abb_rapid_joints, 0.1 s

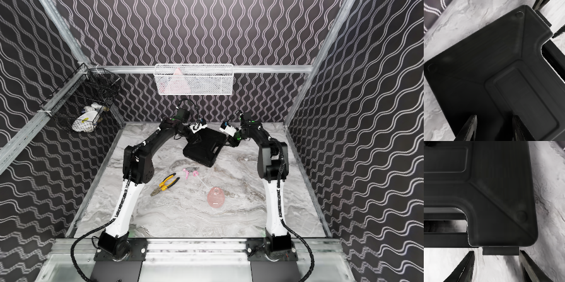R joints 6 140 118 -45 -33 -51, 546 -156 52, 27 57 -78, 90 -44 -1, 50. L joints -22 148 137 -49 22 33, 546 18 80, 30 -52 -80, -87 -49 -1, 41. Camera -56 -62 799, 63 0 -78, 0 -100 0
T_ROB_R: MoveAbsJ [6.0,140.4,118.2,-45.1,-32.5,-50.9], vmax, fine, tool0;
T_ROB_R: g_MoveTo 50.2;
T_ROB_L: MoveAbsJ [-21.9,148.1,137.4,-48.8,22.0,33.0], vmax, fine, tool0;
T_ROB_L: g_MoveTo 41.1;

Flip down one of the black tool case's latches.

T_ROB_R: MoveAbsJ [6.8,141.0,118.7,-44.2,-32.9,-49.9], vmax, fine, tool0;
T_ROB_R: g_MoveTo 47.0;
T_ROB_L: MoveAbsJ [-22.3,149.7,136.8,-52.0,21.5,33.1], vmax, fine, tool0;
T_ROB_L: g_MoveTo 42.2;
